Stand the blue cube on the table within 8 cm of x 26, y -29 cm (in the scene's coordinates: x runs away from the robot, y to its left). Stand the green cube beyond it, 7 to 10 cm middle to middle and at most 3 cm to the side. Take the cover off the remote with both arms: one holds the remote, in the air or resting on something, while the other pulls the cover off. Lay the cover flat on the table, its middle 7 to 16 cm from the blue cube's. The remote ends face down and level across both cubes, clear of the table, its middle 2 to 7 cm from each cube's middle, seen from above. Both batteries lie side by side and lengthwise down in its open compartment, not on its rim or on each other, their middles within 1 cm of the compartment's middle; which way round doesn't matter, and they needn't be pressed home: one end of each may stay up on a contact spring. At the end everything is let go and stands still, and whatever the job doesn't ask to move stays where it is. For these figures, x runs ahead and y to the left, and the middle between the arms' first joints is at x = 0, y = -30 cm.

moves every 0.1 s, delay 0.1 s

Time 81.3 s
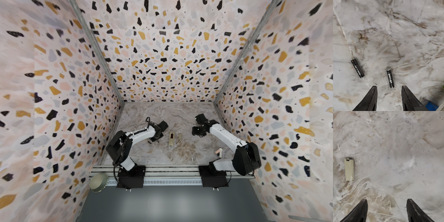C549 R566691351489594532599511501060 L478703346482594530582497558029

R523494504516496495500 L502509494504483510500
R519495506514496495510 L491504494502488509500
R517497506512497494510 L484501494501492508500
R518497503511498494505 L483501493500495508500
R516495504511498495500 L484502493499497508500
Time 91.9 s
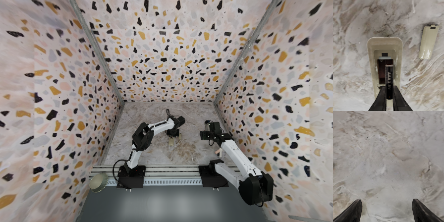C549 R580687349495583556600501508070 L513703348499600506599501488010

L501506505
L502503504
L503500504
L502500503
L503500503
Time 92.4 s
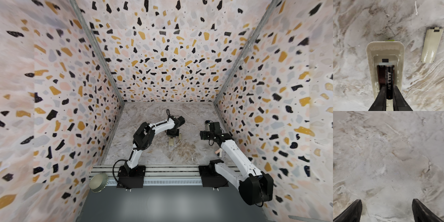C549 R580687349495583556600501508070 L513704349499600505599502487010

L502501503
L502501502
L501500502
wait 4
L499500500501500500514
L500500500501500500508
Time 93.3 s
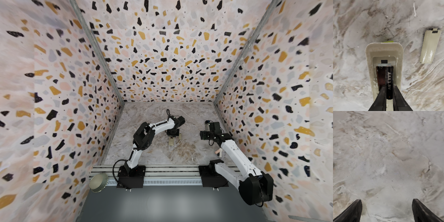C549 R580687349495583556600501508070 L513704350499600506599501487014

hold
hold
L498500498
L498501498
L498501498
L499489498
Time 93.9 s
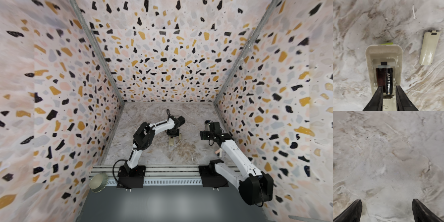C549 R580687349495583556600501508070 L513705350499600507599502487018

L499477499
L496464499501498500500
L493455499502495500500
L480464496503488502500
L468473494505481503500
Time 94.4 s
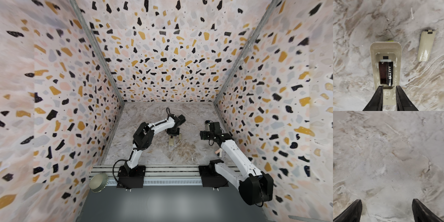C549 R580687349495583556600501508070 L512698350498600507599503490018

L459485492506475504500
L455496492506473505500
L458501495508472504504
L462503498510472503500
L464502499511472502500
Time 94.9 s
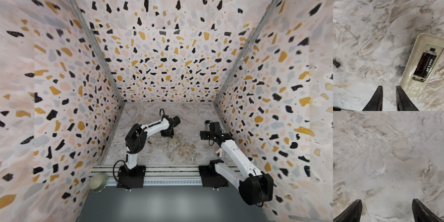C549 R580687349495583556600501508070 L494699345485598510597512522021

L464501500512472502500
L463501501513471501500
L462502501513471502500
L462503500514472502505
L463503500514472502505
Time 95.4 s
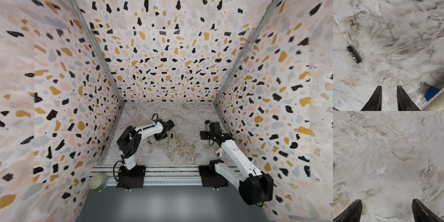C549 R580687349495583556600501508070 L480702343477596515586513550023

L464503499514474502500
L468501501513477501500
L474500502512480501500
L483498503509486500500
L486498503508488501500
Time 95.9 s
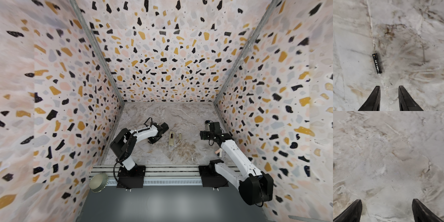C549 R580687349495583556600501508070 L469705341469593519570509571025

L487498501507490501500
L485498500506490501500
L485498500506491501500
L487497500506492501500
L488498500505493501500
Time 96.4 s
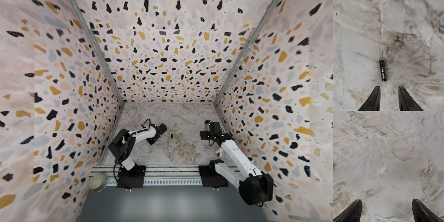C549 R580687349495583556600501508070 L464706340466592521562505578025

L488498500505493501500
L489497500505493501500
L491496500504495501500
L494496501503496501500
L495496501502497500500
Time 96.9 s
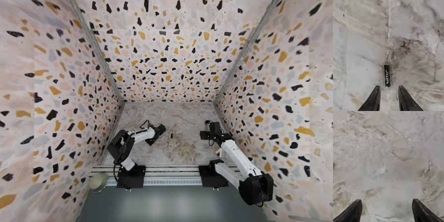C549 R580687349495583556600501508070 L462707340465591522558503581026

L496496501
L496496500
L496496500
L497496499
L497497499
